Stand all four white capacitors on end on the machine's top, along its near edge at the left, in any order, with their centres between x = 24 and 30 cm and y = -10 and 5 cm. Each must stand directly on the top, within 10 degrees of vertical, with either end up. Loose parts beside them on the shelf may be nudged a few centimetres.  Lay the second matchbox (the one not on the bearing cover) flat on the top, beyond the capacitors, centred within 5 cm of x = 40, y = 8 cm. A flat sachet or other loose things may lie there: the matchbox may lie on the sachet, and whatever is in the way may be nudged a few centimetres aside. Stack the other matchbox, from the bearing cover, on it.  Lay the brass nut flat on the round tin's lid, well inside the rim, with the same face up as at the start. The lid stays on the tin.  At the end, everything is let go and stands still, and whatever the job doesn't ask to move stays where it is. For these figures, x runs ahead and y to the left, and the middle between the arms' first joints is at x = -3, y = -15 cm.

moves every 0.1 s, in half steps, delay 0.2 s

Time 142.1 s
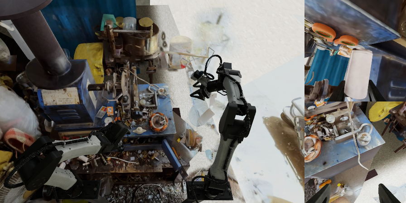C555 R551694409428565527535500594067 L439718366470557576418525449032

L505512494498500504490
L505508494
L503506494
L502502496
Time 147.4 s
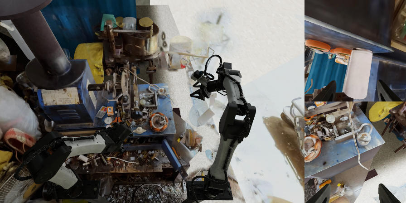C555 R551694409428564527535500594067 L439722365466558574417519448059

L498504498
L498504498
L498504498
L498504498
L498504498
L498502498
hold
L498502498
L498502498
L498502498
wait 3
L505482486502500498500
L512460477507500495500
L516450455507496491500
L515440445509490487500
L489464439506476478500
L460492436502464474500
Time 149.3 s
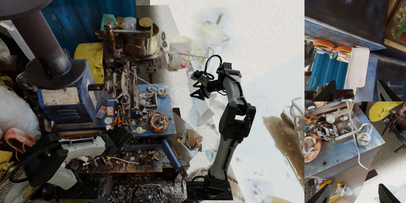C555 R551694409428564527535500594067 L442717360469558575417522449059

L439508446501456470500
L436514454505452466500
L439518462505452464500
L439524468505452464500
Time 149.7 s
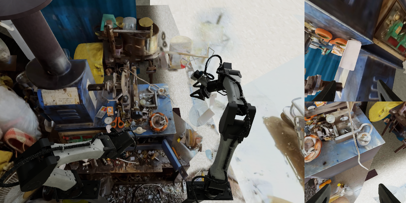C555 R551694409428564527535500594067 L438716353464560571433536435059

L442528473505452464500
L444532473505452464500
L450534473505452462500
L454536476506452458500
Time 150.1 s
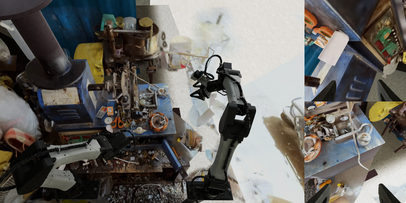C555 R551694409428564527535500594067 L431718351458562566452546426059

L458536478508452457500
L462536481508454457500
L467536483510454457496
L469536485510454457500
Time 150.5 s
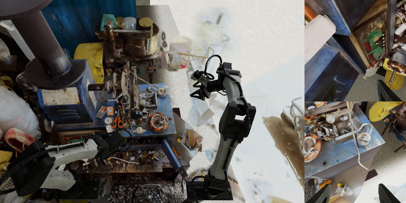C555 R551694409428564527535500594067 L424722348454567558478555419059

L471538485512454457500
L471538485512454459500
L473538486514454459500
L477536488514454459500
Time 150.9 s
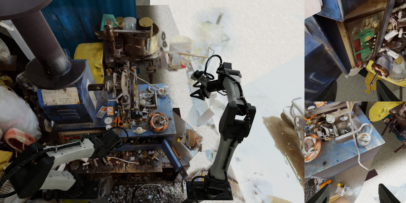C555 R551694409428564527535500594068 L417727346451572550505559420056

L477536488514454457500
L479536490516454457500
L479540490514454459500
L481542490514454461500
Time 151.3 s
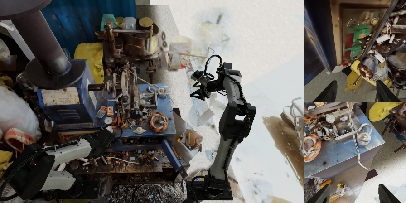C555 R551694409428564527535500594068 L412731344451576542531561427056

L481546488513454463500
L481550486511454465500
L481550486511454465495
L485548491511454465495
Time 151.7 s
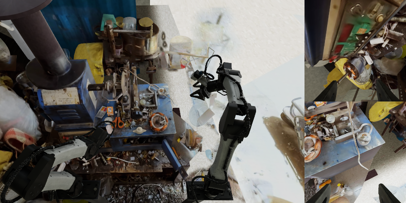C555 R551694409428564527535500594068 L406737342452581534558558442055

L487546493515454465500
L488546495515454463500
L488546495515454463500
L490544497517454463500
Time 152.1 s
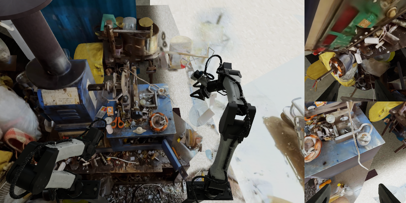C555 R551694409428564527535500594068 L401742340454585527574553459052

L494544497519456466500
L494544497519456466500
L494544497519456466500
L494542501521454466500
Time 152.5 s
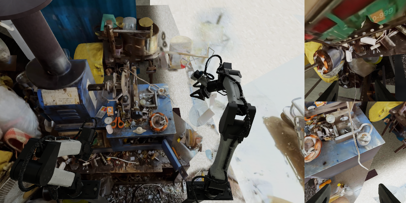C555 R551694409428564527535500594068 L397748339459589521587545481052

L494540501521454466500
L496538504521454468500
L496538504523456468500
L498538504523456468500
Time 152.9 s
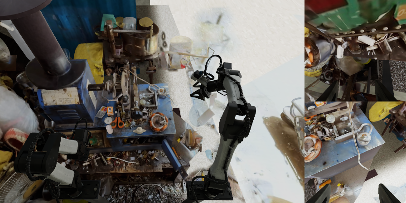C555 R551694409428564527535500594068 L394753337464592516593535506052

L496536502523454468495
L497534506525454470495
L497534508527456470500
L499536508527456470500
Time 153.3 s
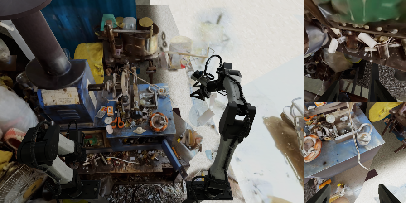C555 R551694409428564527535500594068 L390760335471595514591523533048

L499534510527454470500
L499532514529454470500
L500532518531456473500
L500534518533456473500
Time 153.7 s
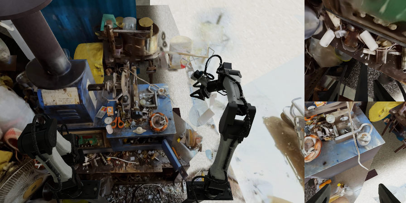C555 R551694409428564527535500594068 L388766333478597514582511556048

L502534522535456473500
L500532526536456475500
L499528536538456477500
L496528544542456478500
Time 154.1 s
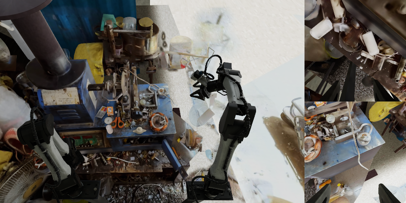C555 R551694409428564527535500594068 L387772332484597516569500572048

L496528550542458478500
L493530554542458480500
L493528558538464481495
L495522552533470485495
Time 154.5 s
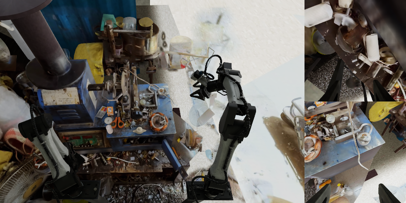C555 R551694409428564527535500594068 L387780332488597522550487585048

L498516542527474486500
L501510536523480488500
L504508526519484488500
L504508526517486489500
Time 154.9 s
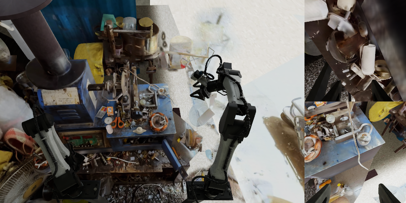C555 R551694409428564527535500594068 L386785337489595528537478590044

L504506522517488489500
L504506524517490489500
L504506526517490489500
L504502524517492491500
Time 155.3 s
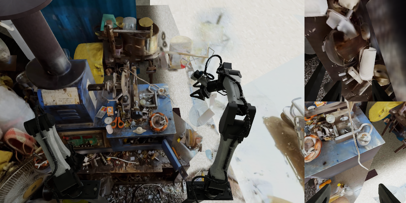C555 R551694409428564527535500594068 L386788338490595530531474592044

L504496520515496493500
L507492515513498493500
L507492515512500495500
L507492515512500495500
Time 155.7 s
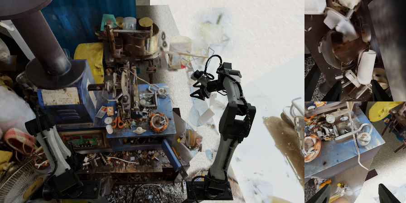C555 R551694409428564527535500594068 L385789339490594532527472592044

L507492515512500495500
L507492513510502495500
L507492511510502495500
L507492511510502495500
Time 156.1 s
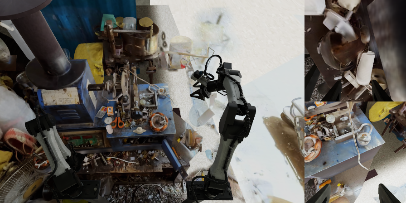C555 R551694409428564527535500594068 L385789340489594532527471592044

L509492511510502495500
L509492511510502495500
L509492511510502495500
L509494509509502495500
L509494509509502493500
L507494507509502495500
L508494505507502495500
L506494505506502497500
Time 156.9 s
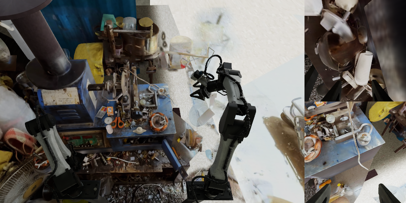C555 R551694409428564527535500594068 L385789340490594534527470591044

L506496505506502497500
L506496505506500497500
L506496503506500497500
L506494503504502496500
L506494505504502496500
